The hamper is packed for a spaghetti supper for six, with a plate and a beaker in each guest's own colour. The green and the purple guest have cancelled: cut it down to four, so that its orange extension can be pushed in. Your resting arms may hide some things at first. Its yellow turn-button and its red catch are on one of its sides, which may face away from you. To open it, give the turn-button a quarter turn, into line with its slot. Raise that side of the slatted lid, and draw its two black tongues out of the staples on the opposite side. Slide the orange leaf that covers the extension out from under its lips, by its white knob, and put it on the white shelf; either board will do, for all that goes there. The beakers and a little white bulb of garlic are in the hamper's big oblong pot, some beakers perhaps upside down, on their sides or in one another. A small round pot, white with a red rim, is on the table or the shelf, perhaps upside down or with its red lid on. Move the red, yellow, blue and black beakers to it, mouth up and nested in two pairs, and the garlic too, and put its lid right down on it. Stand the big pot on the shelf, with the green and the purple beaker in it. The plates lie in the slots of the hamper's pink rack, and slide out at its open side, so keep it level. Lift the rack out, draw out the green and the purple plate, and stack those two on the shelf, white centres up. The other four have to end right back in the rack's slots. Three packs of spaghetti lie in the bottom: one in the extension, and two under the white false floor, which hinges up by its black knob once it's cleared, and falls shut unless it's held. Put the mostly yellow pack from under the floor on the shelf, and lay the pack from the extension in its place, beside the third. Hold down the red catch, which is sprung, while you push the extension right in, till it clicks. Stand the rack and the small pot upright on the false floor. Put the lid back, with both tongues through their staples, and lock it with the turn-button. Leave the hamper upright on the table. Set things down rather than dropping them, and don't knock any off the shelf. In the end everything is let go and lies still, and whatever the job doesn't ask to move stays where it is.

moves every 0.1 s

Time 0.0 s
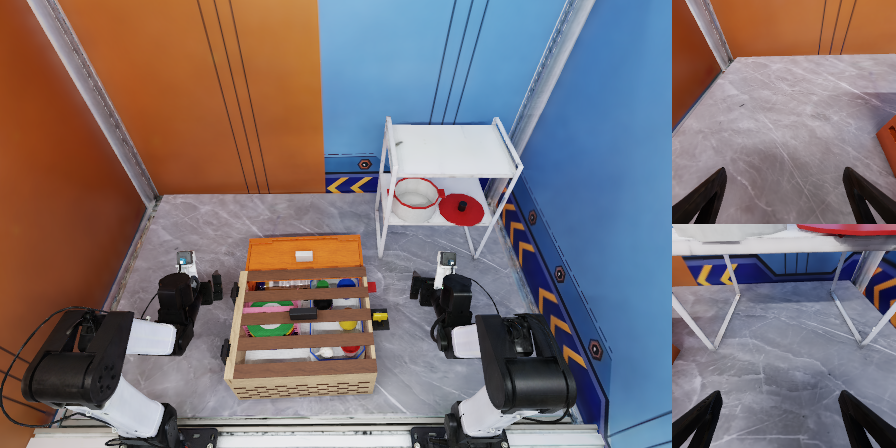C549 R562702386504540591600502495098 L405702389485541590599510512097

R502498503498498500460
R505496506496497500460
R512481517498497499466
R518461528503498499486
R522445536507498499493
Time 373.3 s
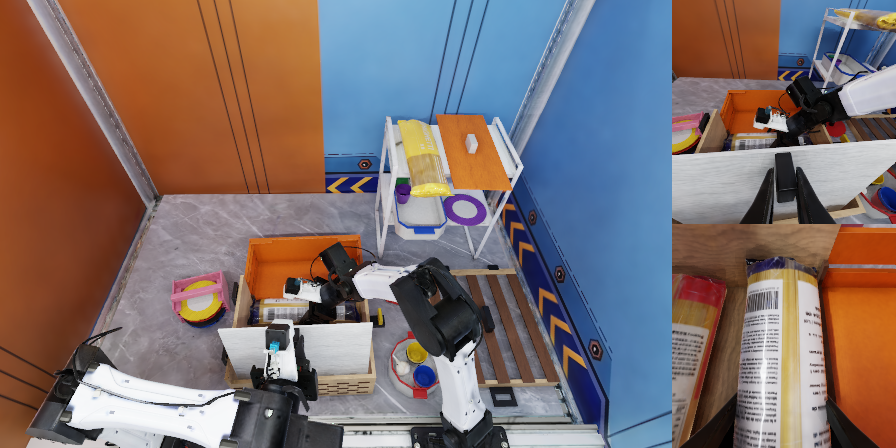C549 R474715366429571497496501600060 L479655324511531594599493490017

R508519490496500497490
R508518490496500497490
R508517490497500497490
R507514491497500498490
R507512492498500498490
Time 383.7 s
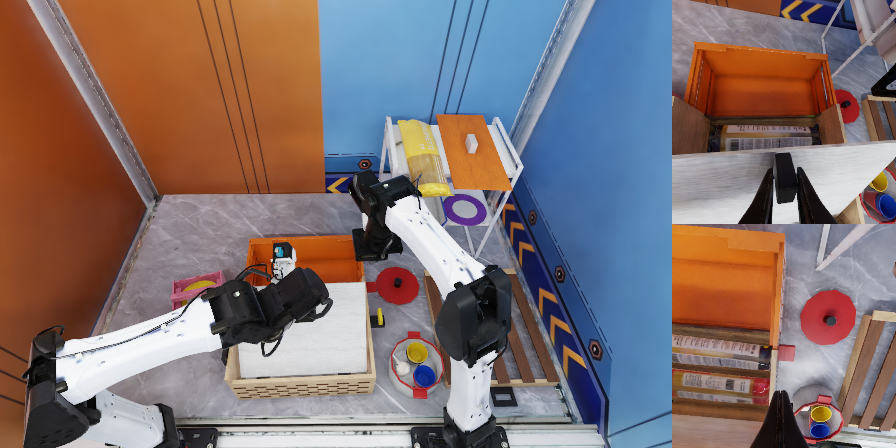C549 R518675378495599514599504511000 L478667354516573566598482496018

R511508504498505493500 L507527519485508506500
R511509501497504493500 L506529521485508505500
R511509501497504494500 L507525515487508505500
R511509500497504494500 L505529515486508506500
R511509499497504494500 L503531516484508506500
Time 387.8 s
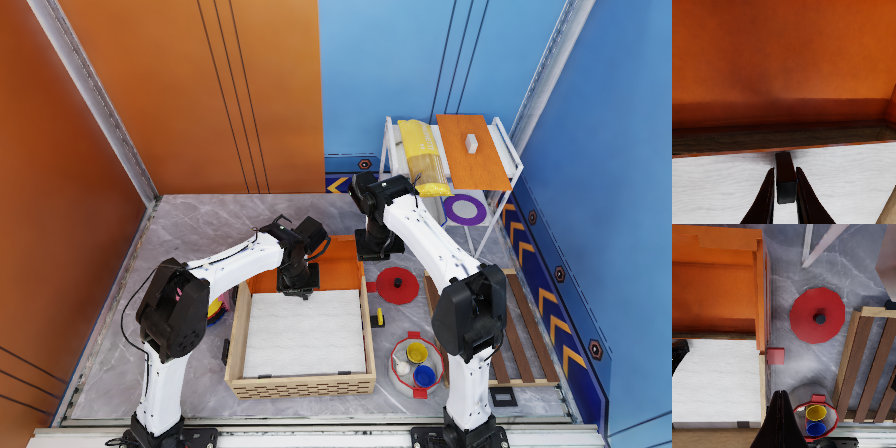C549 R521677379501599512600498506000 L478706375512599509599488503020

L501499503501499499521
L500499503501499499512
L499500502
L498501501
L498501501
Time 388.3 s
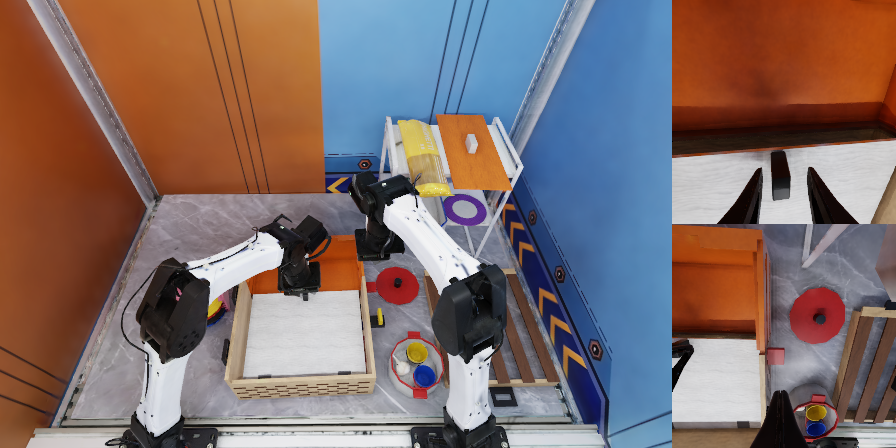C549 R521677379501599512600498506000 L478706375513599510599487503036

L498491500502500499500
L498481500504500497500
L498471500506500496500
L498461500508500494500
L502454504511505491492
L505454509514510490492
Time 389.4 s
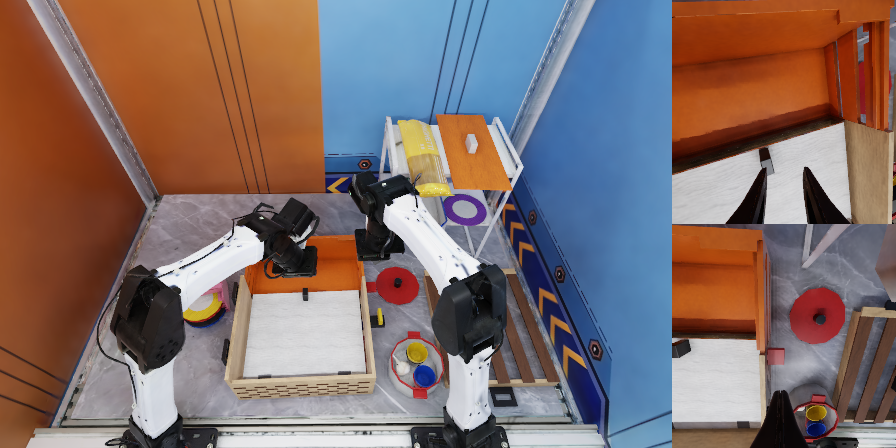C549 R521677379501599512600498506000 L481691380529593522595474483029

L500485513511519494500
L500485513512519494500
L500485512512519494500
L500485512512519495500
L500484511512519495500
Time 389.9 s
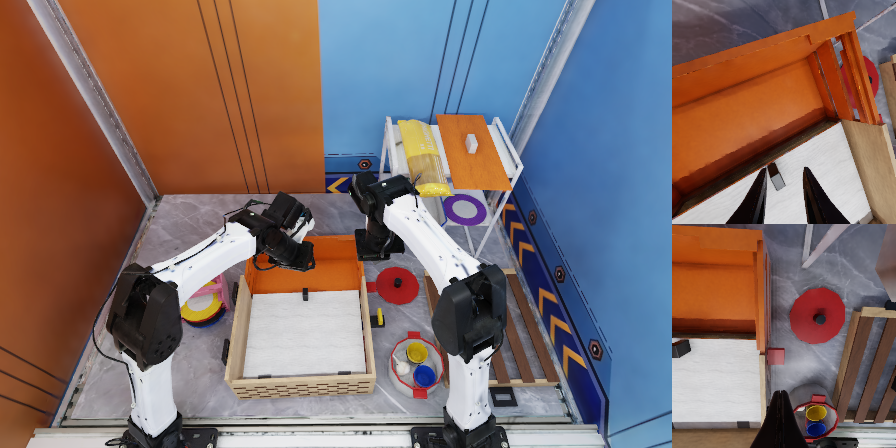C549 R521677379501599512600498506000 L480689386539589524588472461029

L500485511512519495500
L500486512511519494500
L501487512511519494500
L501488512511520494500
L503489513511520494500
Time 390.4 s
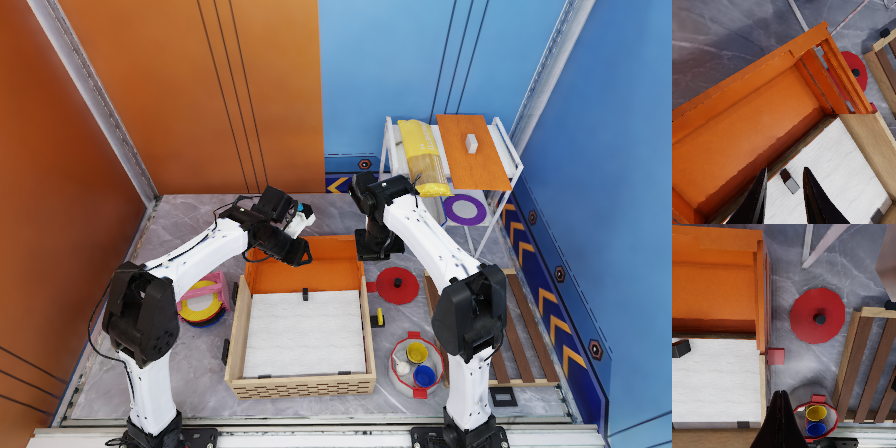C549 R521677379501599512600498506000 L479687389547585522577472442029

L504490515511520494500
L505491517512519494500
L505493517512519494500
L505494516512520494500
L505493517512520493500
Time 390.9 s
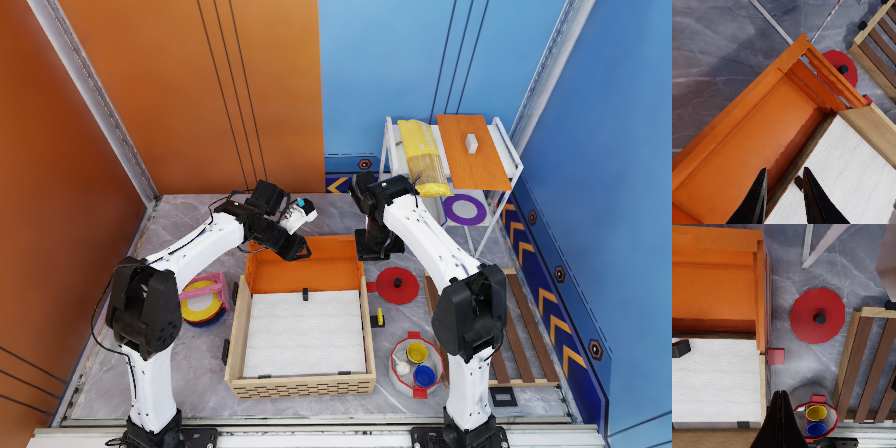C549 R521677379501599512600498506000 L479686393555581520564475428029

L504493517511520493500
L503494515511520493500
L503495512509519494500
L502498507508519494500
L502499506507520494500
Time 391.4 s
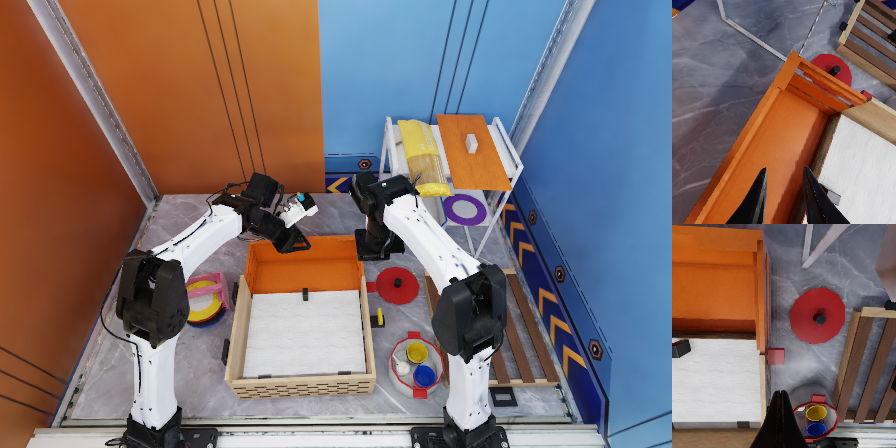C549 R521677379501599512600498506000 L479686399563576516545480413029

L501499506507520494500
L501499508507520494500
L501498507508519494500
L501498506507519493500
L501499505507519493500
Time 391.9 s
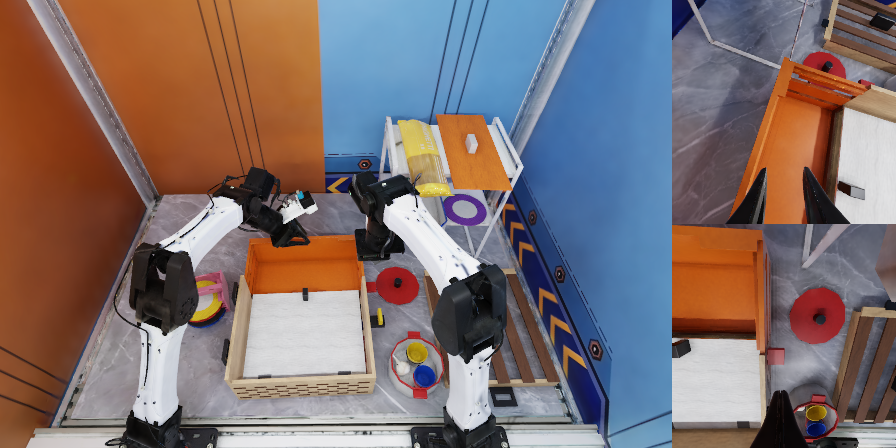C549 R521677379501599512600498506000 L479686404569572509526487404029

L501499505506519493500
L500500504506519493500
L500500503505517494500
L500500502504516494500
L500499502503512495500
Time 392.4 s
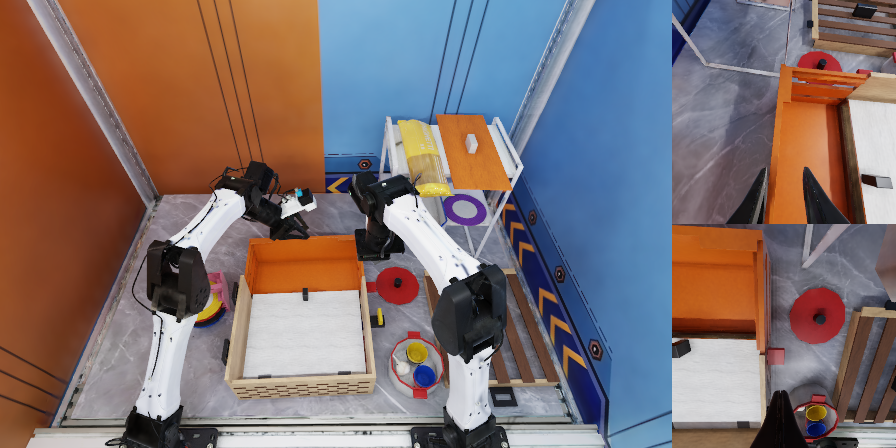C549 R521677379501599512600498506000 L479687409573568502508495400029

L500499501502508495500
L499499500501506496500
L499499502502504496500
L500499506502503497500
L499500505501503497500
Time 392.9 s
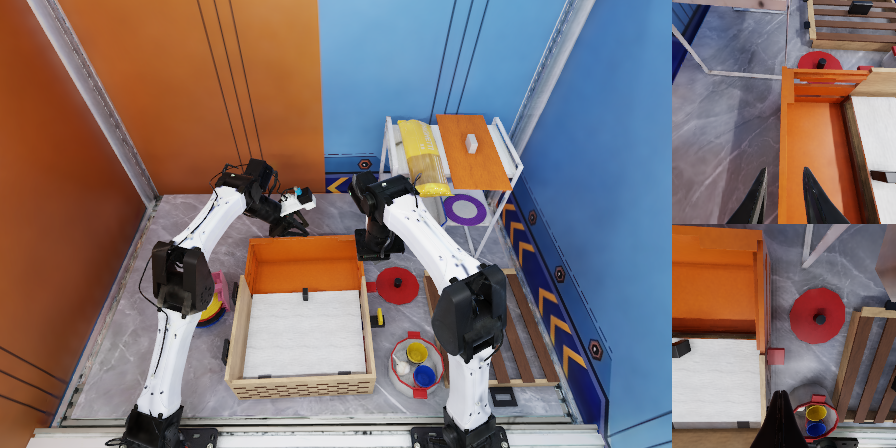C549 R521677379501599512600498506000 L479686411574567502504499400029

L500500504501503497500
L499501499499502497500
L498501497498502497500
L499501497498502497500
L499501497499502497500
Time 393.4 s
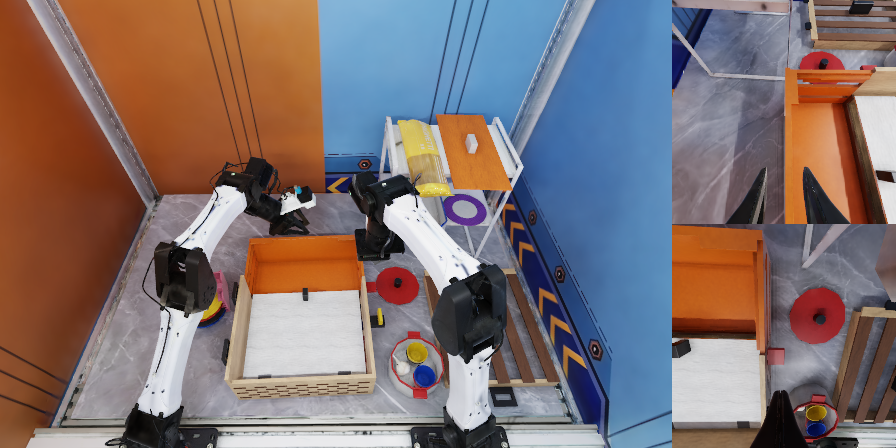C549 R521677379501599512600498506000 L479686412575567502503500400029

L499501498499501497500
L500502498
hold
L501497500
L501496501
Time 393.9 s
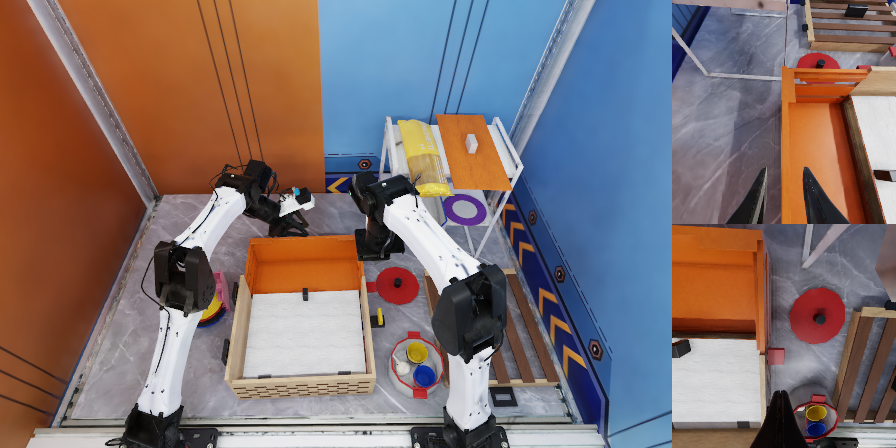C549 R521677379501599512600498506000 L478688412576565500502498400029

L500496501
L500496500
L500496500
L500496500
L500495499
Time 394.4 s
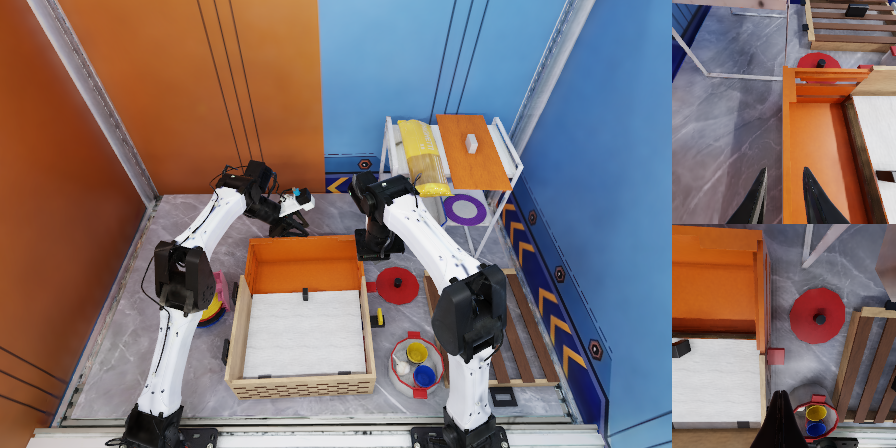C549 R521677379501599512600498506000 L479688412576565500502498400029

L500495500
L500495500
L500494500
L500494500
R496509503502501501500 L501499504504500500500
R492518506504503503500 L503505508506500499500
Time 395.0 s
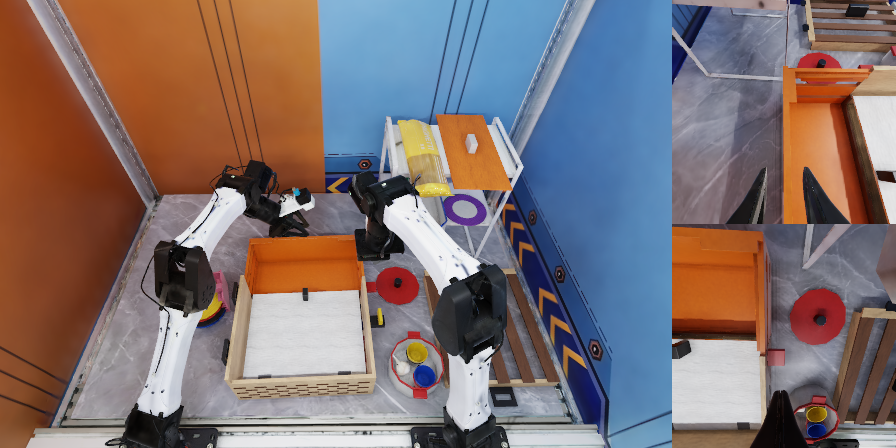C549 R521678379501599513600498506000 L479688412576565501502499400029

R491528502502503503500 L502511506505500499500
R491532499501504503500 L502518504503500500500
R491529498501503502500 L502518502
R491526497501502502500 L502515502
R491522499 L502512502
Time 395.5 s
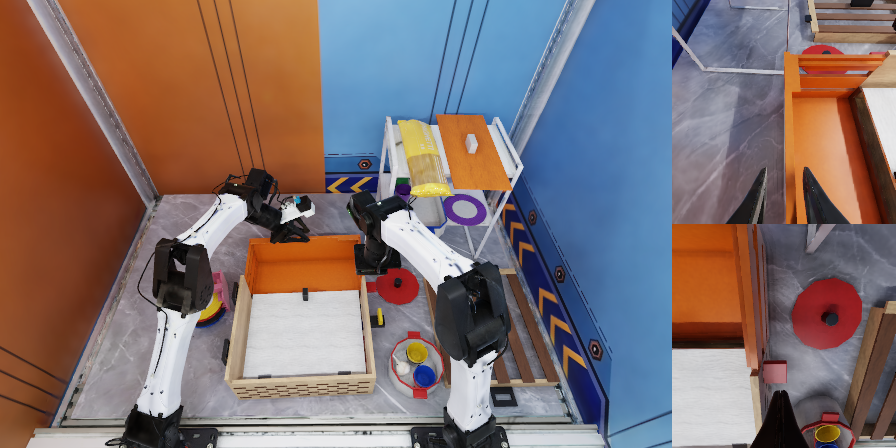C549 R521690377501599511600498503000 L479695412576564501502500400029

R492520499 L501509501502500500500
R493519500501500502500 L501508499500500501500
R494518500 L500508496498500501500
R494516500 L500507496
R495516499 L500506496
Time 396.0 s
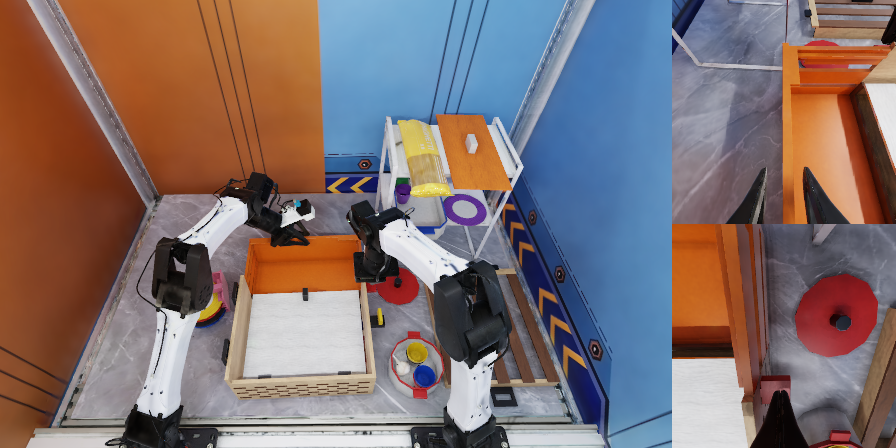C549 R521697377500599512600499503000 L478697412576565501502499400029

R495515498 L501503498
R495514498499500500500 L501502499
R495510498 L501501499
R496511497 L501501499
R496514496
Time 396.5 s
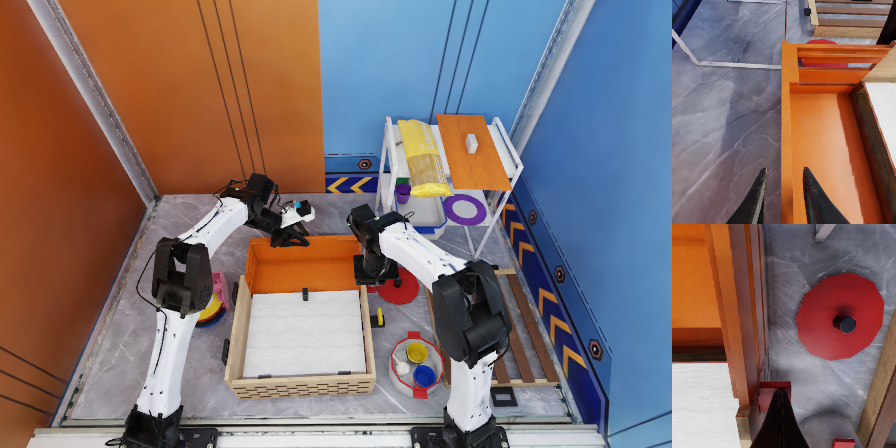C549 R521700377500599512600500503000 L478698411576565500502499400029

R497514496
R498514494497500499500
R499513492496500499500
R499514491496500499500
R499513491496500499500
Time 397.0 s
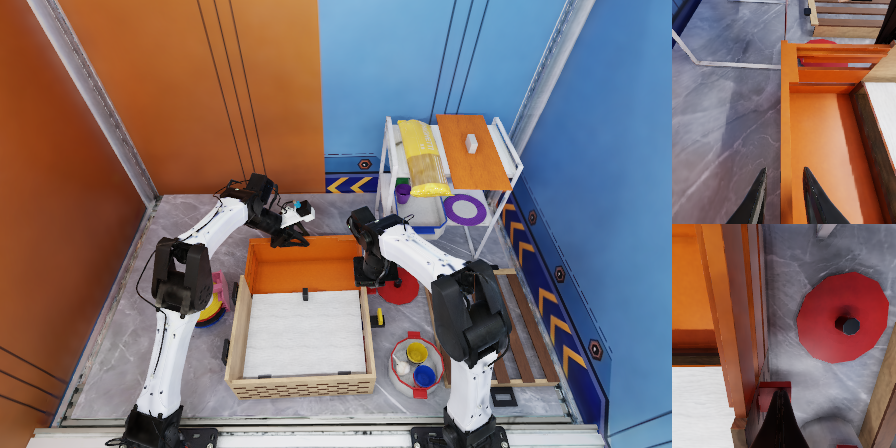C549 R521701377500599513600500503000 L478698411576565500502499400029

R499512491496500498500
R499511491495500498500
R499511491496500498500
R499511491496500498500
R499511491496500498500
R499511491495500499500
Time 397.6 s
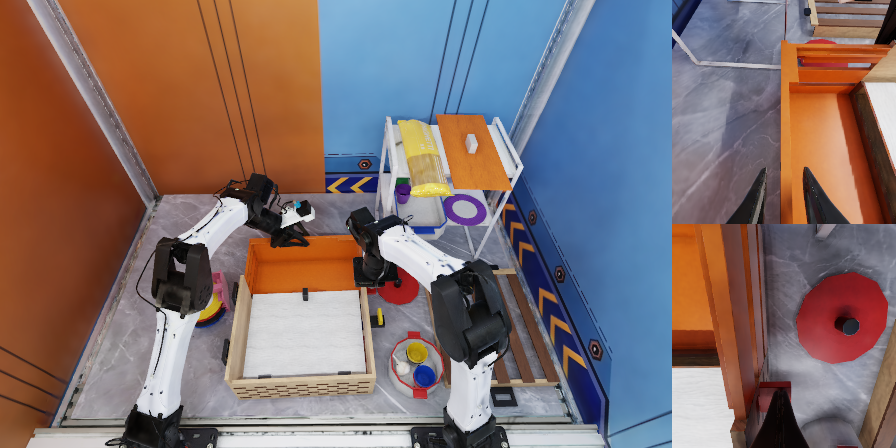C549 R521701377501599513600499503000 L478698411576565500502499400029

R499511491495500499500
R499511491495500500500
R499510491495500500500
R499511491495500500500
R499510491495500499500
R499511491495500499500
R499512490494500499500 L501500501502500500500
R499514488494499499500 L503499501504500499500
R500514488494499499500 L502500497504500499500
R500514488494499499500 L503499494503500499500
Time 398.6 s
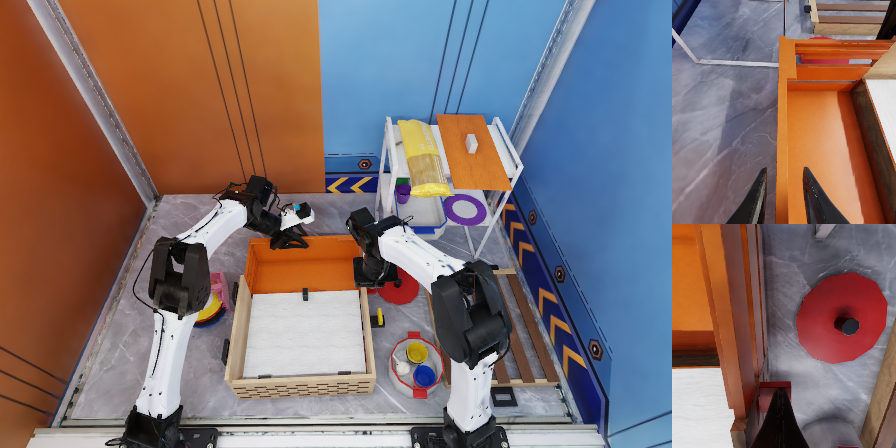C549 R521701377501599514600499502000 L478699410576565502502500400029

R499514488493499499500 L503498493
R500514488493499499500 L504497492
R499514488493499499500 L504499492
R499514489493499499500 L503500491500500500500
R499514488493499499500 L503500490
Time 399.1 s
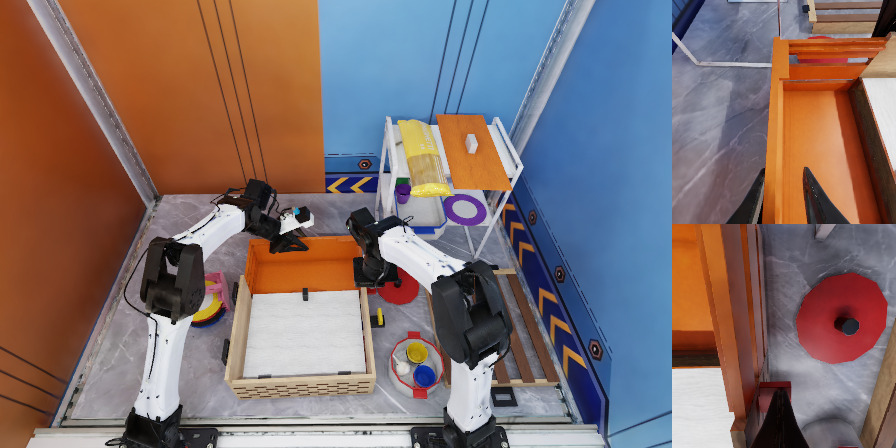C549 R521701377501599514600499502000 L478699408576565504503503400029

R499514489493499499500 L503501488496501500500
R499514489493499499500 L502501487495501500500
R499514489493499499500 L502501486495501500500
R499514489493499499500 L502502487495501500500
R499514489493499499500 L502501489495501500500
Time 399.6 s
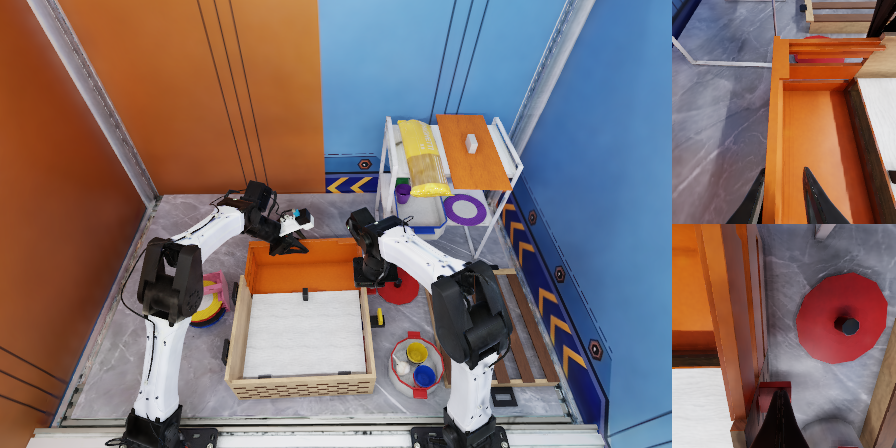C549 R521701377501599514600499502000 L478699406576565504503503400029

R499514489493499499500 L502501491496501500500
R499514489493499499500 L502501492496501500500
R499514489493499499500 L502501492496501500500
R499514489493499499500 L502501492496501500500
R499514489493499499500 L502501492496501500500
R499514489493499499500 L502501492496501500500
R499514489493499499500 L502501494497501500500
R499514489493499499500 L502501496
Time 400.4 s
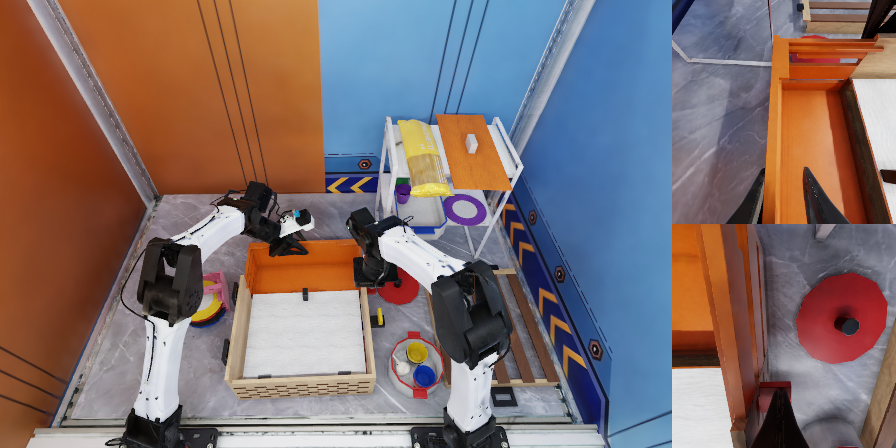C549 R521701377501599514600499502000 L478698405575566502503500400029

R499514489494499499500 L502501497
R499514489494499499500 L502501499
R499514489493499499500 L502501499
R500514488493499499500 L502501499
R499514488493499499500 L502501500
R499514489493499499500 L502501500
R499514488493499499500
R499514488493499499500
R499514489493499499500
R499514489493499499500
R499514488493499499500
R499514489493499499500 L503499496502500498500
R499514489493499499500 L504497493505500497500
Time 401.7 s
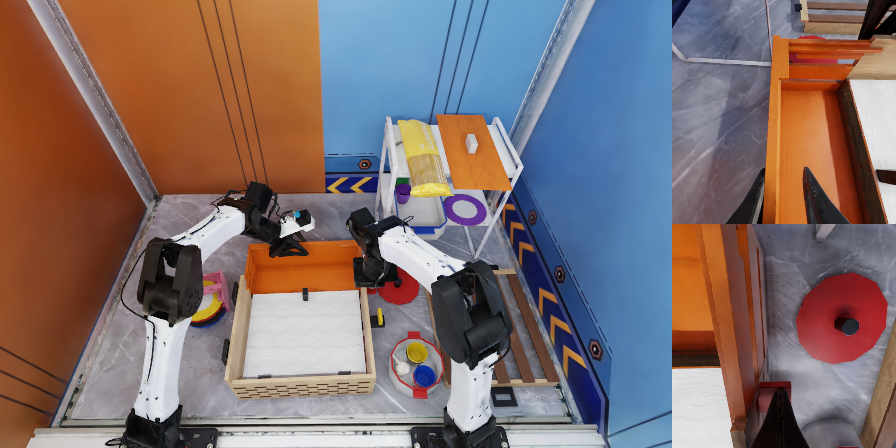C549 R521701377501599514600499502000 L478699404576565501502499400029

R499514489493499499500 L504497484504499498500
R499514489493499499500 L503495477503499499500
R499514489493499499500 L502494475503499499500
R499514489493499499500 L502495475503499499500
R499514489493499499500 L502495477504499500500
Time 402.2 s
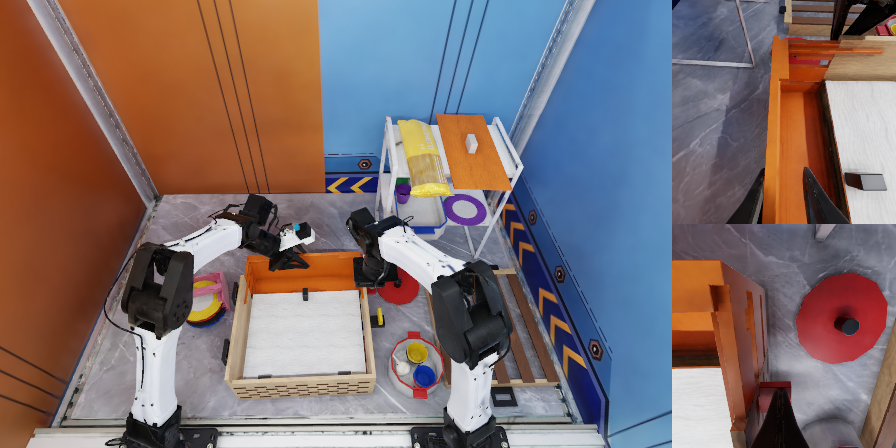C549 R521701377501599514600499502000 L479699393577564501502498400029

R499514489493499499500 L501495478504499500500
R499514489493499499500 L501495480504499500500
R499514489493499499500 L500495481504499500500
R499514489493499499500 L500495483504499500500
R499514489493499499500 L500495485504499500500
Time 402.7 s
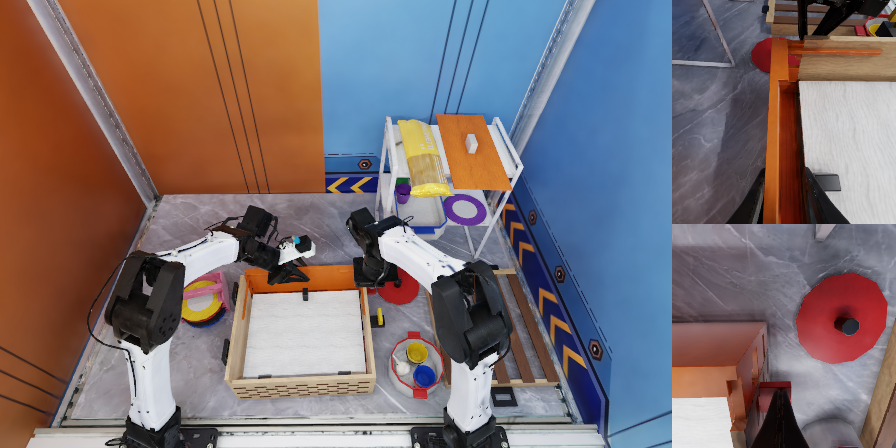C549 R521701377501599514600499502000 L479699383576565499501497400029

R499514489493499499500 L499496487504499500500
R499514489493499499500 L499497490504498500500
R499514489494499499500 L498497494504498500500
R499514489494499499500 L498497496504498500500
R499514489493499499500 L498498497503498501500
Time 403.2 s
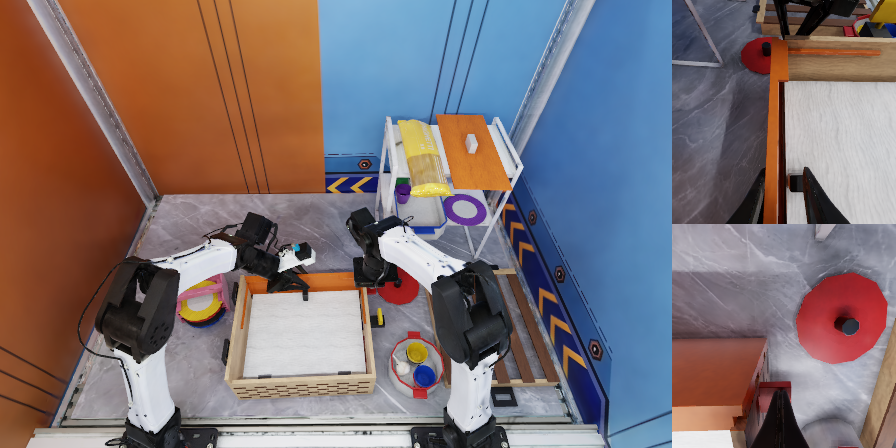C549 R521701377501599514600499502000 L480699378576564499501497400029

R500514488493499499500 L498498496503498501500
R499514488493499499500 L497498494503499501500
R499514489493499499500 L497499493503499501500
R499514488493499499500 L497498496503499501500
R499514488493499499500 L497498497
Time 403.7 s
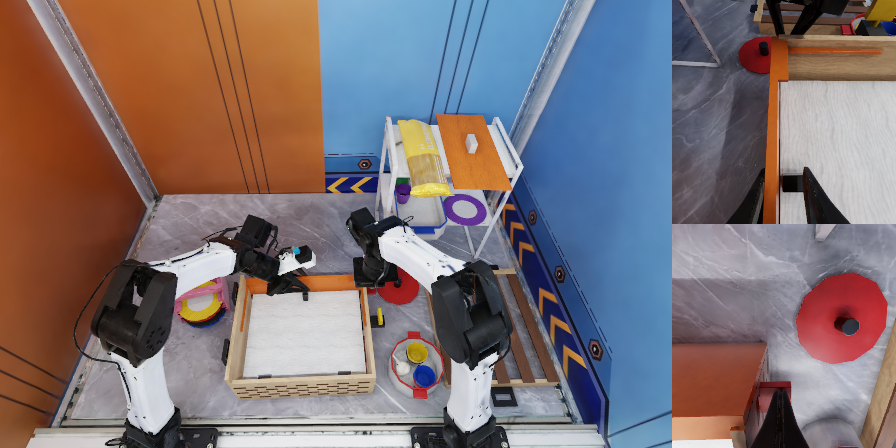C549 R521701377501599514600499502000 L480699376576565500501498400029

R499514489493499499500 L497498497
R499514488493499499500 L497498497
R499514489493499499500 L497498497
R499514489493499499500 L497498497
R499514489493499499500 L497498497
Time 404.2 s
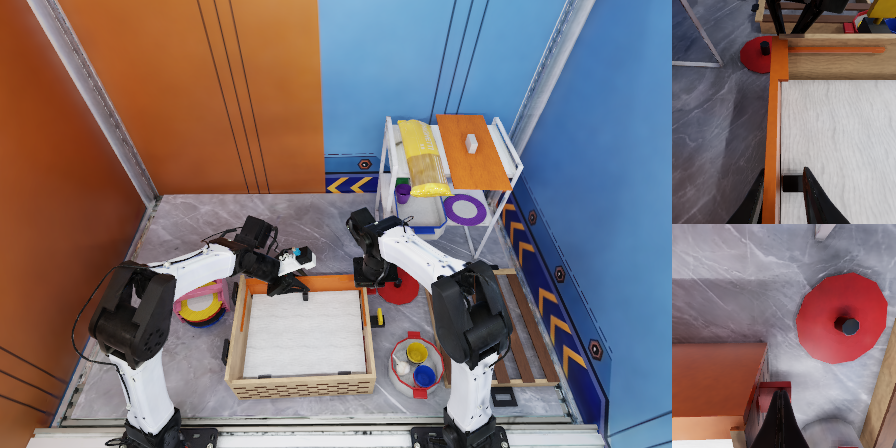C549 R521701377501599514600499502000 L480699376576565502502500400029

R499514489493499499500 L497498497
R499514489493499499500 L497498497
R499514489493499499500 L498499497
R499514489493499499500 L498499497
R499514489493499499500 L498499497
R499514489493499499500 L498499497
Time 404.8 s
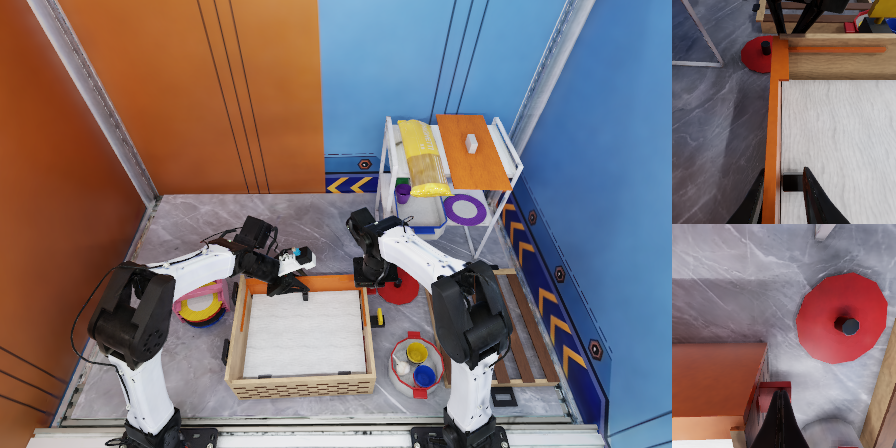C549 R521701377501599514600499502000 L479699376576566502503500400029

R499514489493499499500 L498498498
R499514489493499499500 L498498498
R499514489493499499500 L498498498
R499514489493499499500 L498498498
R499514489493499499500 L498498498
R499514489493499499500 L498498498
R499514489493499499500 L498498498
R500505490496499500500 L498498498
R500496490498500501500 L498499498
R501488490501500502500 L498499498
R502479491503500504500 L498498498
R503470493506500505500 L499498498
R504465496507501505500 L499498498
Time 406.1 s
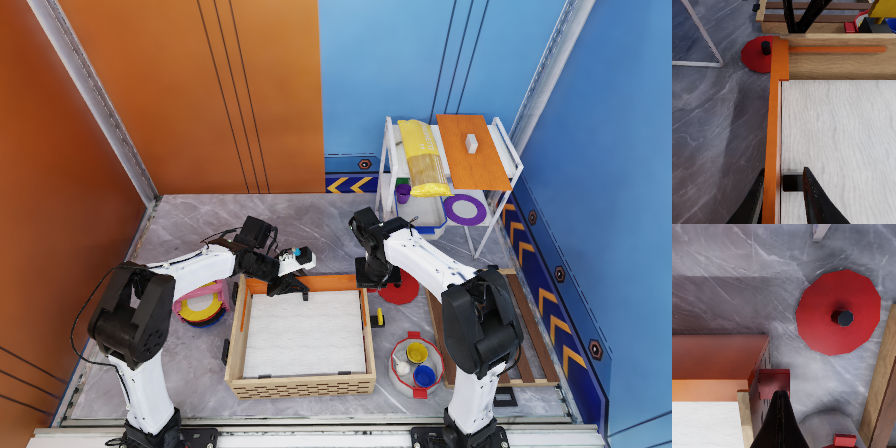C549 R521696374498598517600502502000 L479699376576565502503501400029

R505464499508501505500 L496495498496500501500
R506463503510502505500 L494492499493500502500
R505472503508502504500 L493478498493500502500
R504481504505501503500 L493466496493500502500
R504490504503501501500 L483463495496501502512
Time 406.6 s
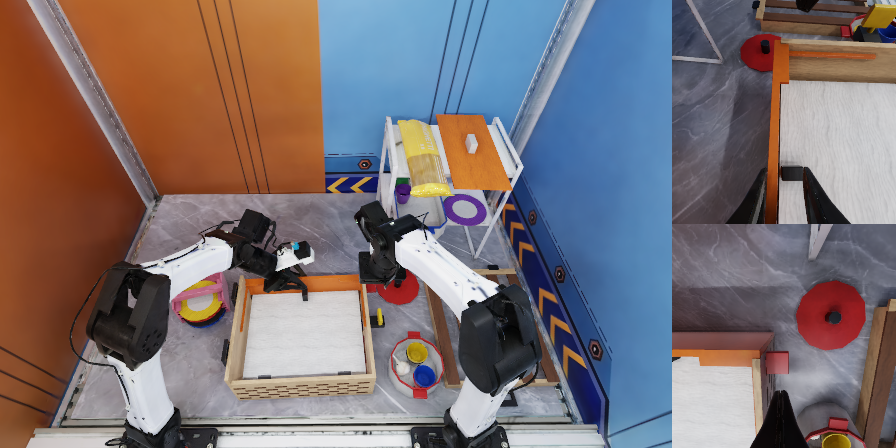C549 R521688373494597524600506503000 L478694376573568499503495400032

R504493504 L473461494498501502512
R503493504 L472468495500501502506
R503493505 L465476504503499504500
R503493505 L462483509504498505500
R502493504 L458485510504497506500
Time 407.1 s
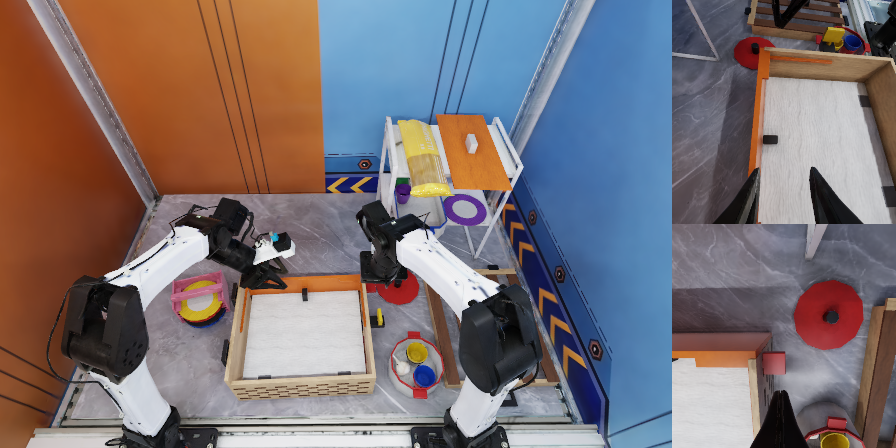C549 R522688374494597524600506502000 L466681370572569495503489401040

R500493503 L455484512505496507500
R499493503 L454484513506497508500
R498494502 L453487513506497509500
R498495502 L450495515507496510500
R498497502 L448502515507496511500
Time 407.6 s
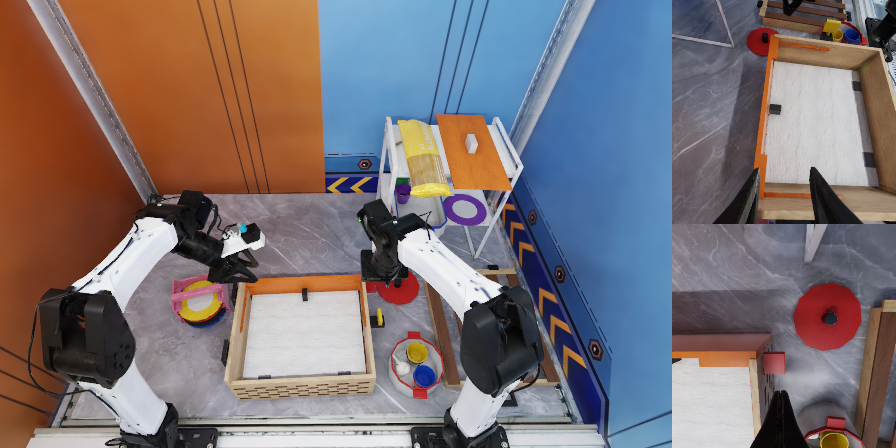C549 R522687374494597525600506501000 L450674370570572500509491401040

R499498501 L452505516507497510500
L452509519508497510500
L451513522510497510500
L461513522509497510500
L462517518507497510500
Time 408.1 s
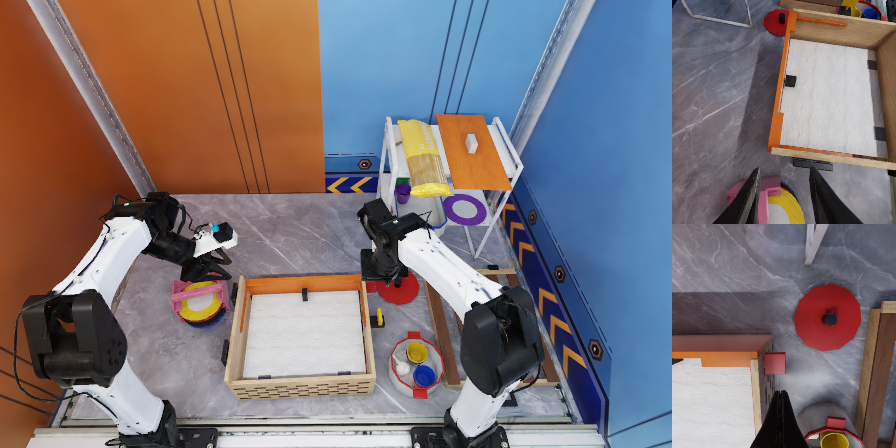C549 R522686374493596526600506502000 L436675372566575507515496401040

L462522513504497510500
L459525511503497509500
L457526511503496509500
L461525511503497509500
L465525511502498509500
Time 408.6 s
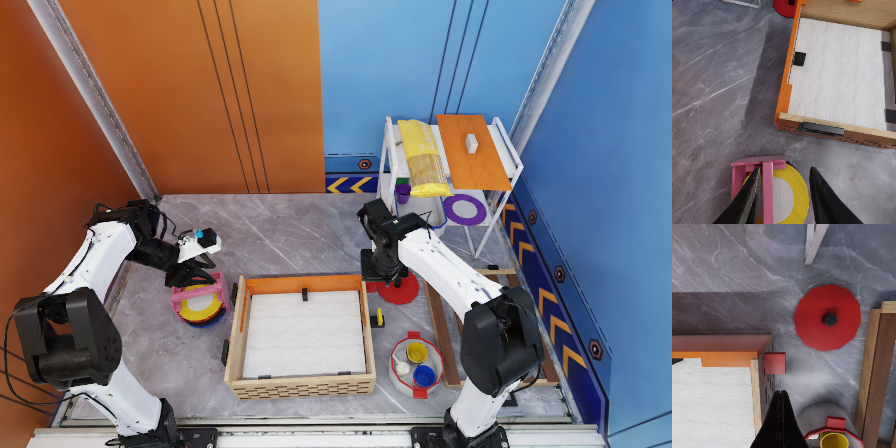C549 R522686374493596526600506502000 L425679372564576511520498402040

L467524511502498509500
L468525511501498509500
L469526511500498509500
L471526511500498509500
L476524512500499508500
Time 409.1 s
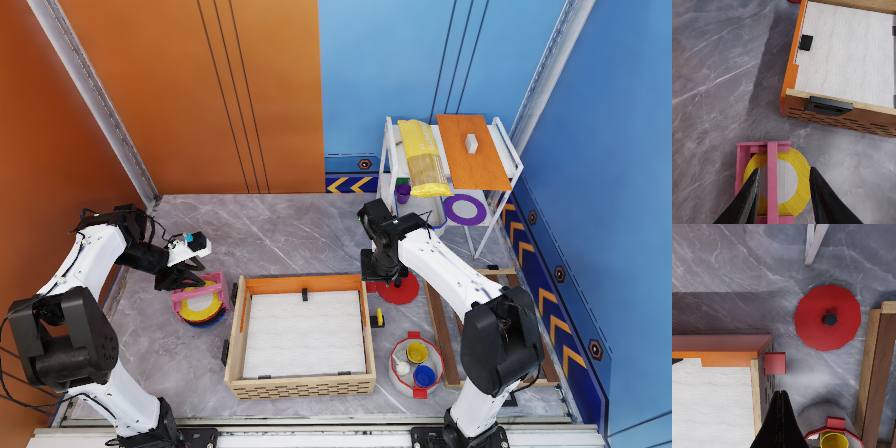C549 R522686374493596526600506502000 L419681372561578514522500403040

L477525511499499507500
L477525511499499507500
L477525511499498507500
L477525511498498507500
L477525511498498507500
